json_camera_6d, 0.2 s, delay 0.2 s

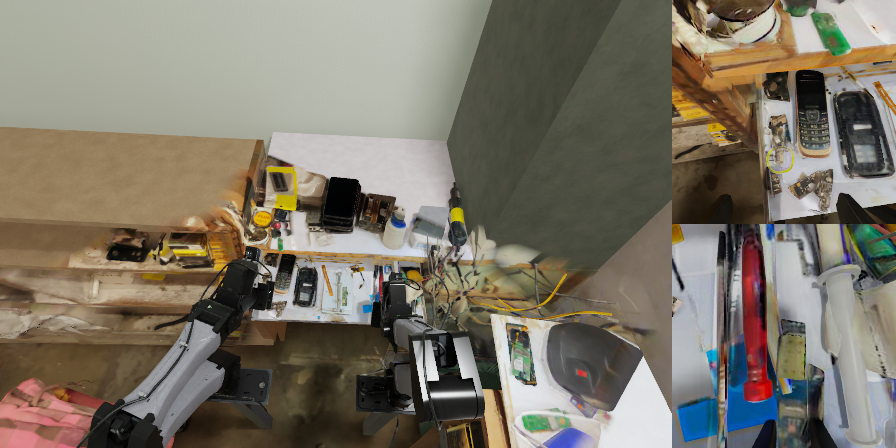R 148 248 1061, 4 8 100, 99 12 -5, 23. L -205 155 972, 9 -13 99, 99 15 -7, 70. Camera 1029, 3 -56 -83
{"right": {"position": [0.148, 0.248, 1.061], "rotation": [0.125, -0.989, 0.074, 0.991, 0.122, -0.048], "gripper": 0.023}, "left": {"position": [-0.205, 0.155, 0.972], "rotation": [0.144, -0.980, -0.139, 0.985, 0.154, -0.071], "gripper": 0.070}}

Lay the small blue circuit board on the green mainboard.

{"right": {"position": [0.149, 0.250, 1.064], "rotation": [0.133, -0.989, 0.064, 0.990, 0.130, -0.053], "gripper": 0.000}, "left": {"position": [-0.205, 0.156, 0.972], "rotation": [0.144, -0.980, -0.139, 0.985, 0.154, -0.071], "gripper": 0.070}}
